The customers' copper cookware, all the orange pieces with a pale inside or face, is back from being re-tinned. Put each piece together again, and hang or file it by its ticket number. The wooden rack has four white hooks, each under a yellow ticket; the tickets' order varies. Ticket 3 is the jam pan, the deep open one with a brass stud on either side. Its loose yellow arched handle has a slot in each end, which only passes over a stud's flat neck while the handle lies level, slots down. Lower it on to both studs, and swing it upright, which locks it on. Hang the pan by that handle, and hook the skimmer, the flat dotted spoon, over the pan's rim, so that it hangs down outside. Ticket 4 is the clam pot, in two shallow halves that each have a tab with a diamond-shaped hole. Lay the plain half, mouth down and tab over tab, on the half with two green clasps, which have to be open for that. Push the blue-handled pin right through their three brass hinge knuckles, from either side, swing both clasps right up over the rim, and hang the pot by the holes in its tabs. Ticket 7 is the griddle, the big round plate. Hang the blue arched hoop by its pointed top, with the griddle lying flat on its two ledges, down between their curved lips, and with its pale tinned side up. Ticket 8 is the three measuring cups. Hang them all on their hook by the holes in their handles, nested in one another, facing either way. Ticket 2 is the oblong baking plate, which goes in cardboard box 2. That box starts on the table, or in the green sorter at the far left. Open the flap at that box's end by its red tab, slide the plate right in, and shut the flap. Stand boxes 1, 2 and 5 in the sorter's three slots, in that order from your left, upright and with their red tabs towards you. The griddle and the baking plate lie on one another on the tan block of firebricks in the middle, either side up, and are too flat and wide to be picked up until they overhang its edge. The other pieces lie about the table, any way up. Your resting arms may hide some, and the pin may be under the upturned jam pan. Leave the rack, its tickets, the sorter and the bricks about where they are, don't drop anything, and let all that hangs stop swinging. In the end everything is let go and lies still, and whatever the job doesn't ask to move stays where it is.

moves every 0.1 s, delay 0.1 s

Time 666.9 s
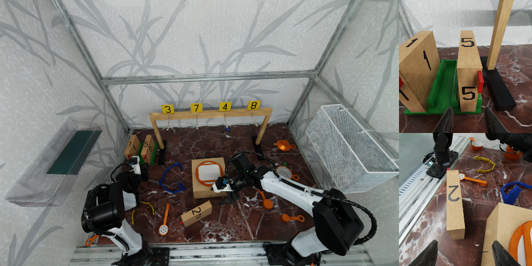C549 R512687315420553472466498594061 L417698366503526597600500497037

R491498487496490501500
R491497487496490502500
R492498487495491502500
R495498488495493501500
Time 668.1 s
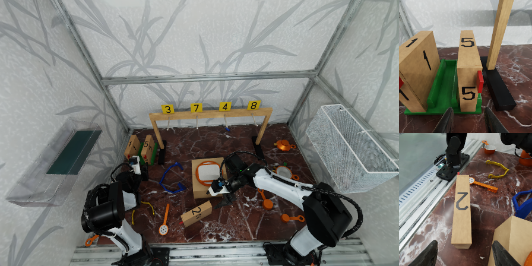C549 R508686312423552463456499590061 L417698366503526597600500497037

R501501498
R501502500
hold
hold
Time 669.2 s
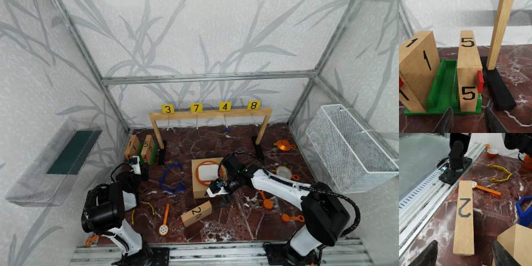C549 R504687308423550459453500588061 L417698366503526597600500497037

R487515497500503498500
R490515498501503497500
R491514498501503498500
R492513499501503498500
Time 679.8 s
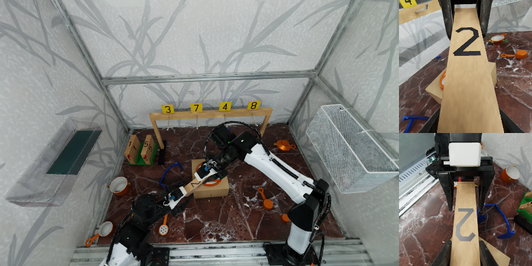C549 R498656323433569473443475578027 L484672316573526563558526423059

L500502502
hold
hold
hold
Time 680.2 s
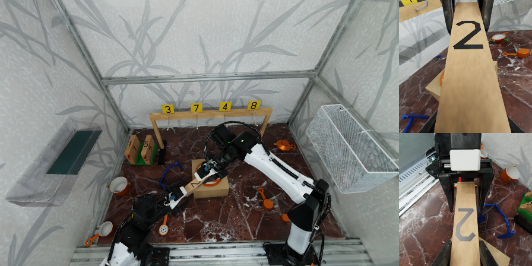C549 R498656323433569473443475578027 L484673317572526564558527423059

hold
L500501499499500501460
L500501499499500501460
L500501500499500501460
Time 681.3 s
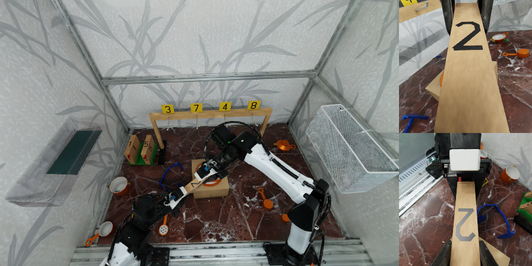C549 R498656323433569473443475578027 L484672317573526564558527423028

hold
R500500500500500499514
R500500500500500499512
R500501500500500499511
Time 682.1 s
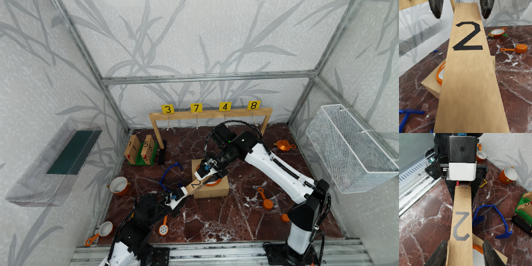C549 R498655323432569473443474578038 L484675316572530562557524422028

R518489503 L501492501504500498490
R520484506 L501496501
R518482509
R515487504
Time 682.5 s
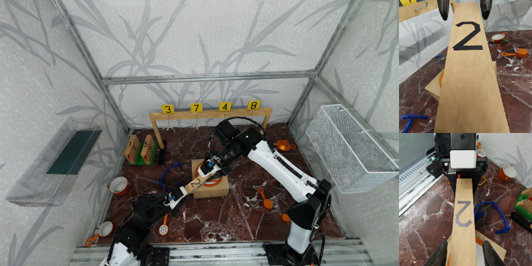C549 R503651326432569475444474579038 L484672317573525564558527423028

R512491500 L500504500
R509495498 L500505500
R505496497 L499505500
R502498497 L499503500
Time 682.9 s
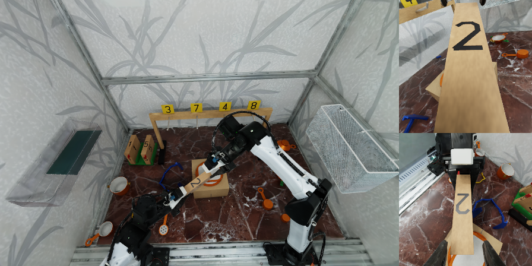C549 R505649327434570474443475579038 L484672317573525564558527423028

R501498497 L500503500
R500498498
R500498498
R500498499
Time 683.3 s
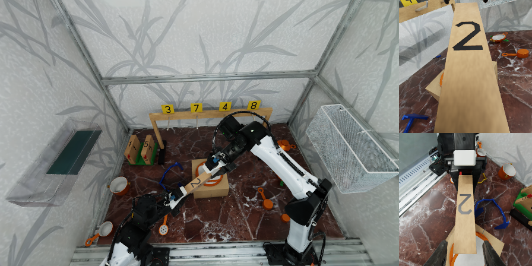C549 R505649326434570473443476578038 L484672317573526564558527423028

hold
hold
hold
hold
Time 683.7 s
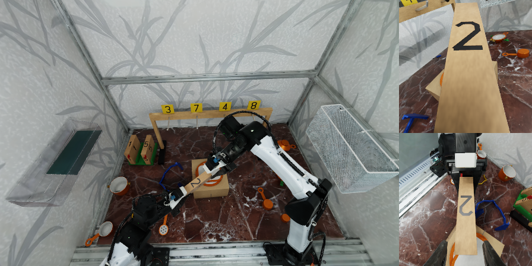C549 R505649326433569473442476578038 L484673317572526564558527423028

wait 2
L488503501498496500490
L476504503497492499490
L466507505495489499490
L463507505495489499490
L463510505493490498490
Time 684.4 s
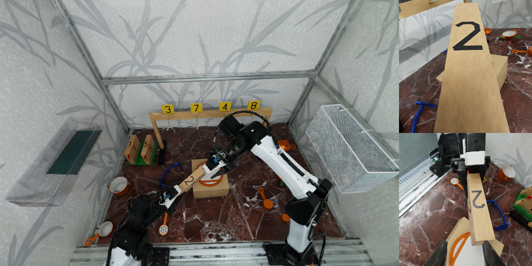C549 R505649326433569473442475578038 L474673319564526573568525431028

L463514505492490498490
L474511501494494498490
L476508501495496498490
L474507503495495498490
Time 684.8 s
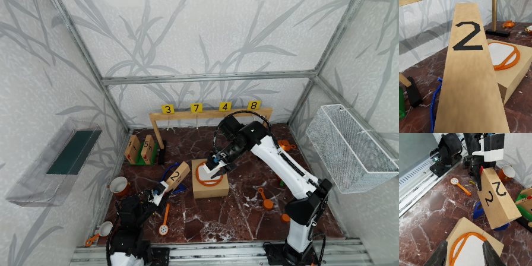C549 R505649326433569473442475578038 L462677322553530579578519440028

L477505504496495498490
L476504505496495498490
L474501506496494498490
L476498506497495499490
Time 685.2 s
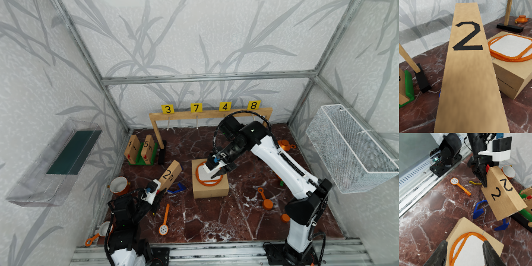C549 R505649326433569473442475578038 L451681324544535583585514449028

L474496508498494499490
L472492509500494499490
L475490508501494499490
L472490510501493500490
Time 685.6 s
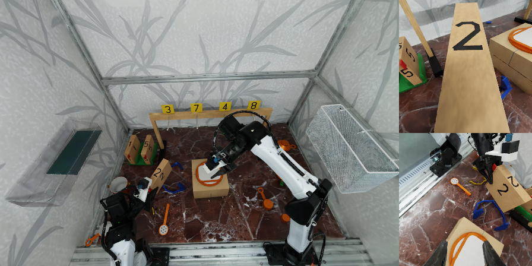C549 R505649326433569473442475578038 L441684326534541585591508460028

L470488512502493500490
L473487511502494501490
L469489512502493501490
L467489513502492501490
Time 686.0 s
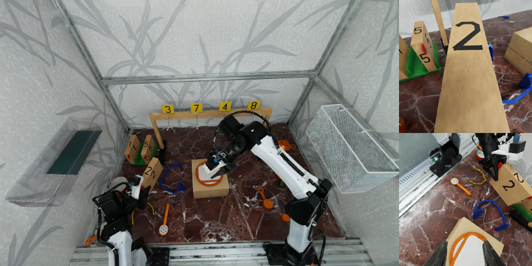C549 R505649326433569473442475578038 L432687328527545585595503469028

L471487511503493502490
L470488512503493502490
L467490512502491502490
L460490514502489502490
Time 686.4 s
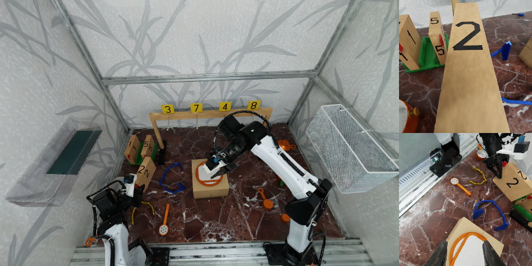C549 R505649326433569473442475578038 L423688330519547586598501478028

L459491514501489503490
L459491513501489503490
L459490513501488503490
L462489518501490502490
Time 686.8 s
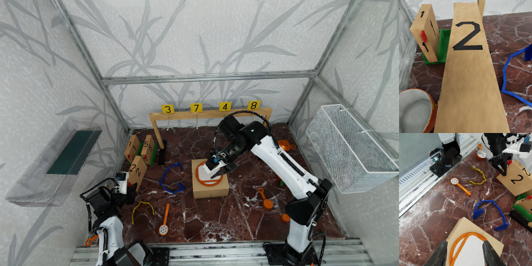C549 R505649326433569473442475578038 L412691333509551585599500490028

L467487523502491502490
L477487534503494502490
L486488541504496502490
L494490547505498502490
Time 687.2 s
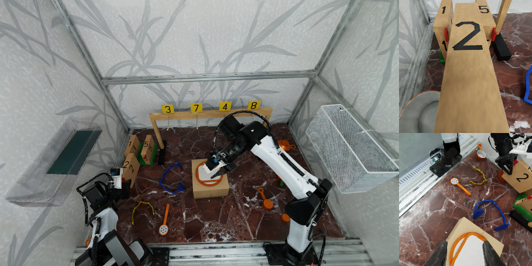C549 R505649326433569473442475578038 L406692340504554584600500495028

L495491549505497502490
L494492549505497502490
L494490551506496502490
L492488549506496502490
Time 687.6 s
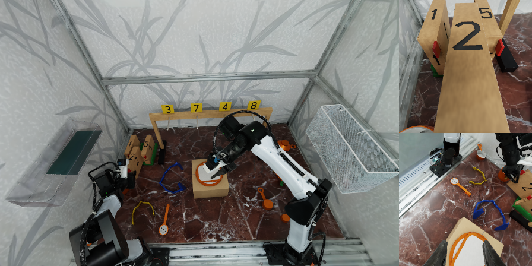C549 R505649326433569473442475578038 L407695354505555583600500494028

L493487544507496502490
L493488537506497501490
L493488525505497501490
L494489521505498501490
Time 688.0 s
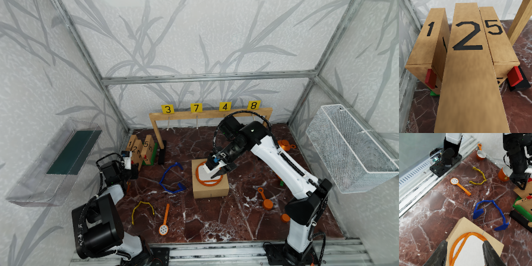C549 R505649326433569473442475578038 L407696364503554584600501496028

L495491520504498501490
L496492521504499501490
L496491520504499501490
L496490518505499500490
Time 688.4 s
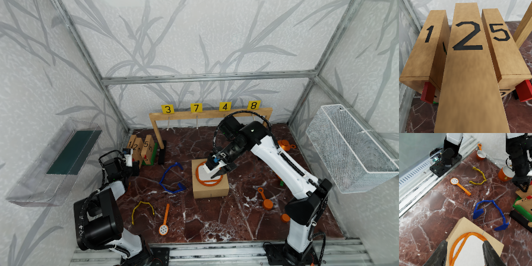C549 R505649326433569473442475578038 L407697368502554584600501497028

L497490517504499500490
L497490517504499500490
L497490517504499501490
L497490514504499501490
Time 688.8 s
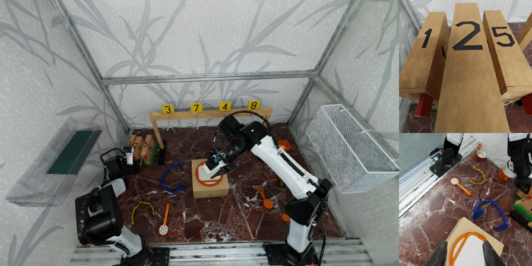C549 R505649326433569473442475578038 L407697371502553584600501497028

L497490511504499500490
L497490509504500500490
L497489509504500500490
L497490509504500500490
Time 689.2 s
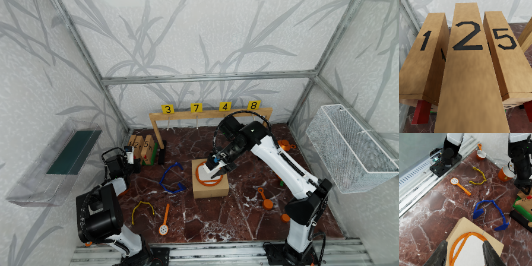C549 R505649326433569473442475578038 L407697372501553584600502497028

L497489509504500500490
L497490508504500500490
L498493505
L500497502
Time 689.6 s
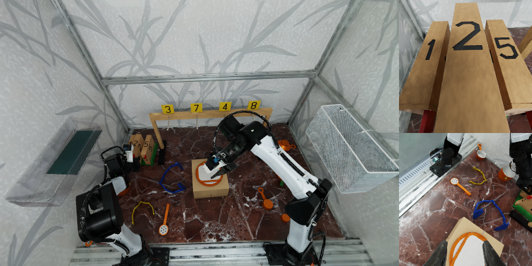C549 R505649326433569473442475578038 L406695374501551586600502498028

hold
hold
hold
hold
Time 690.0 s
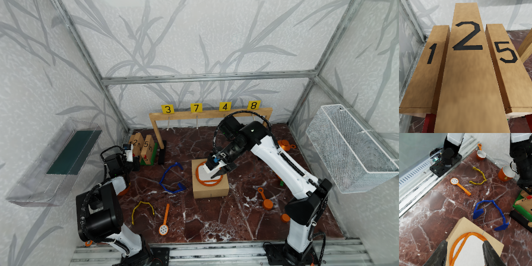C549 R505649326433569473442475578038 L406695374501550587600502498028

hold
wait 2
L500506500
L500511501
L500515502
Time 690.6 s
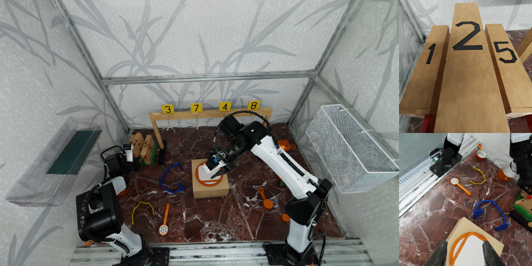C549 R505649326433569473442475578038 L406696374501550587600502497028

L500516502
L500511501
L501510500
L501509500
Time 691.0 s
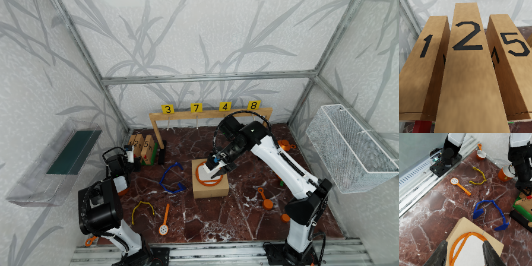C549 R505649326433569473442475578038 L405699376501550587600502497028

L501511500
L501513499500500501490
L501514499
L501513499
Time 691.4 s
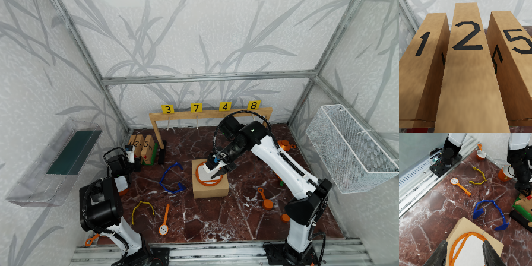C549 R505649326433569473442475578038 L405701377502549587600502497028

L501511498
L501508497
L501506496
L501506496
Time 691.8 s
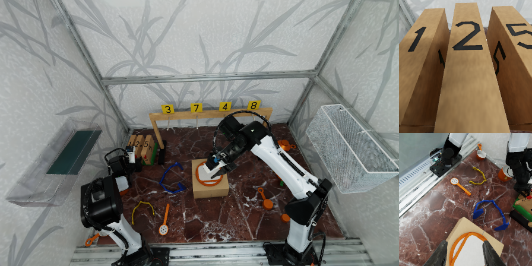C549 R505649326433569473442475578038 L405703377502549587600502497028

L501506496
L501506496
L500504497
L500502499
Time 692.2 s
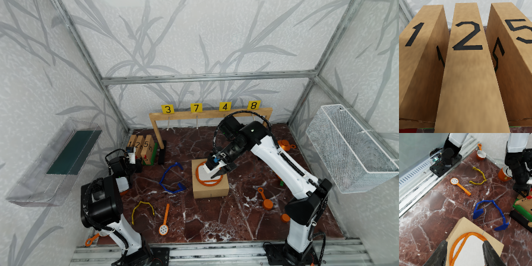C549 R505649326433569473442475578038 L406704376502549587600502497028

L499501500
hold
L500500500500500500514
L500500500500500500510
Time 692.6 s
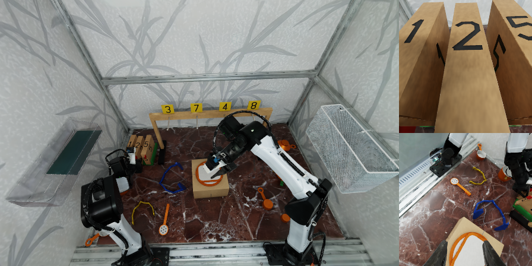C549 R505649326433569473442475578038 L406704376501549587600502498028

L500500500500500500509
hold
L500502499
L500502499
L499495489
L499489479
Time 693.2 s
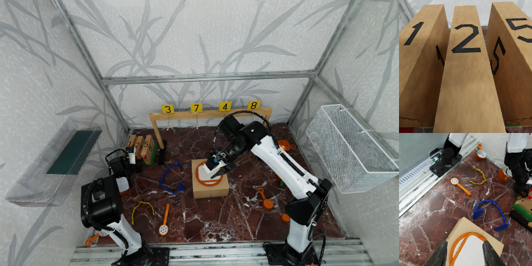C549 R505649326433569473442475578038 L406704376501549587600503498038

L499486476
L498482481
L497485487
L500493487
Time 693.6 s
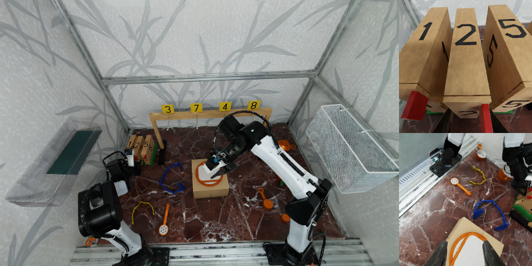C549 R505649326433569473442475578038 L405700371500548587600503498038

L500496486
L500494486
L499491488
L500492491
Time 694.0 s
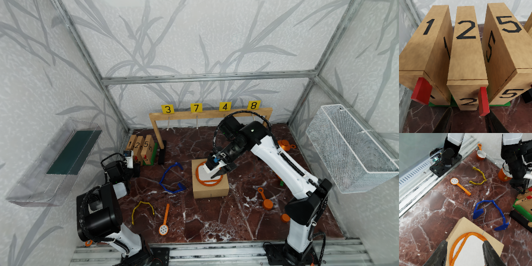C549 R505649326433569473442475578038 L405700368500549587600503498038

L500493494
L501496495
L501496495
L500496495
L500495496
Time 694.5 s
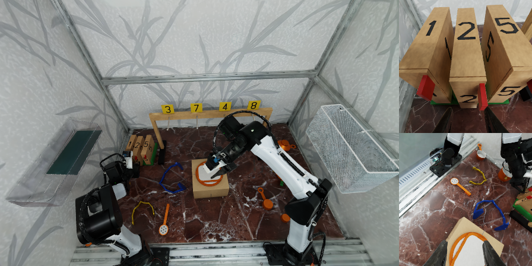C549 R505649326433569473442475578038 L405700367501549587600503498038

L500495497
L501497498
hold
hold
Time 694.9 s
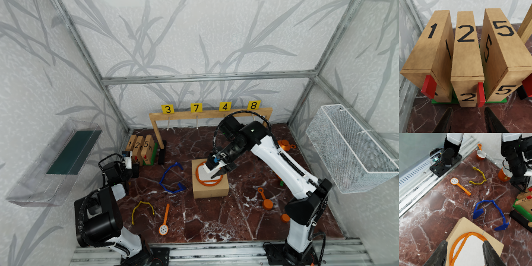C549 R505649326433569473442475578038 L406698367501549587600502497038

hold
hold
hold
R504501506497508499525 L503499497499496499500
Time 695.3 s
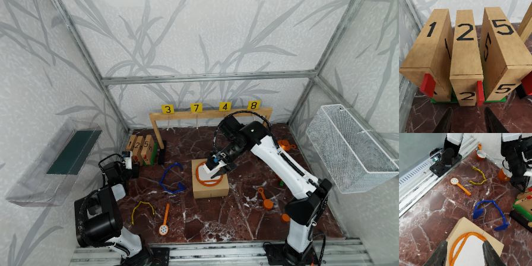C549 R505649326433569473442475578038 L406699366502549587600502497038

R507503512494515497525 L506498493498493498500
R512507513492521495513 L506496488497489497500
R516506509492524495500 L504495487497487496500
R518503505493526495500 L501497482495484495500
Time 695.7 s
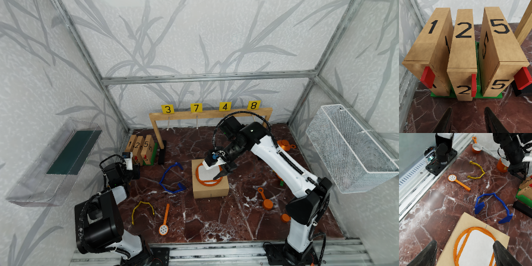C549 R508654330434571476454486588063 L408697363497550586600501503038

R518500505494527496500 L499500478494481494500
R517500507494527497500 L502501473492478493500
R517503509493527496500 L505502471491475492500
R517505510492528496500 L506502470491472491500
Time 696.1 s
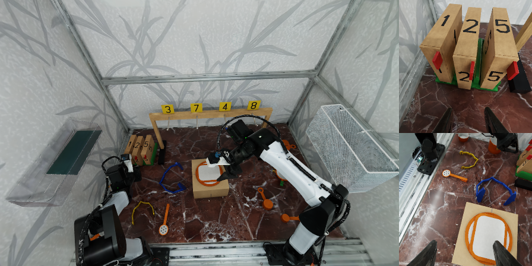C549 R514656330434574487476496597063 L410694356486554583598497519038

R517506509493528496500 L506503468490471491500
R517506508493528496500 L505506467489469490500
R517504508493528496500 L504508465488469490500
R517503510494528496500 L504509465488468491500
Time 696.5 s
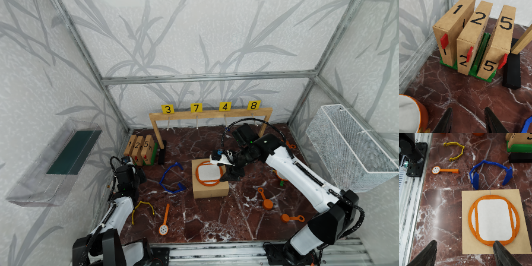C549 R519661332437577496502507600063 L416693348474562574591491540038

R518505510493528495500 L504505466489468492500
R519506509493528495500 L504501469491467493500
R519506508493528495500 L503499469491467494500
R520507508494528496500 L504502468491467494500
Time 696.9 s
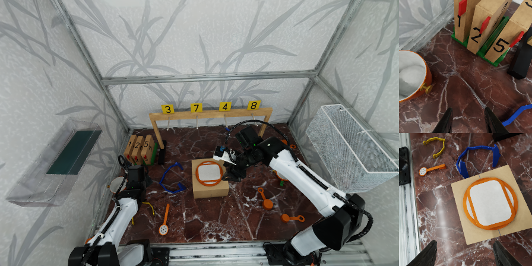C549 R524664334443582503527515595063 L422694340463572559578489562038

R520506508494528496500 L505504467491467495500
R519506508494528496500 L506509466490467495500
R518505508494528495500 L507512466489467496500
R519506508494528495500 L506513466489467496500
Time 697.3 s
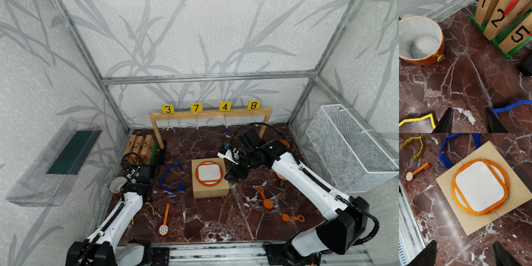C549 R529668335450586509551521583063 L427695333457580542558489580038

R520507508494528495500 L507512466490468497500
R521508507494529495500 L507511466490469497500
R520507507494528495500 L507509467491470498500
R515503505496521496500 L503505474493477500500
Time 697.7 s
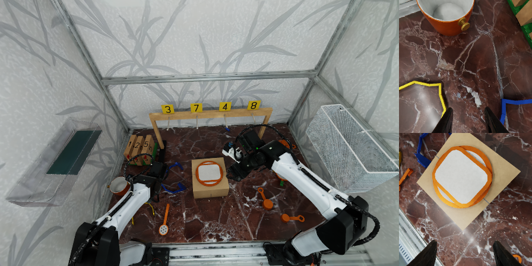C549 R534672337458590513572524566063 L432699326455586523534493594038

R514502504497519497500 L503507476493480500500
R514503503497517497500 L504508479493482500500
R514505503497516497500 L505508482492484500500
R513505502497514496500 L505507484493486500500
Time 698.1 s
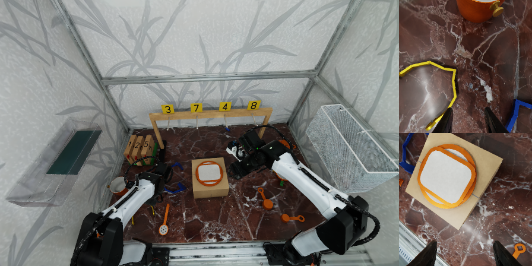C549 R537673339463591516581524553063 L434702322455589512517496598038

R512507501497513496500 L502503487494490502500
R511508501496513496500 L499500489495494503500
R510510502496513496500 L498498492495497504500
R510511502496513496500 L497498493496498504500
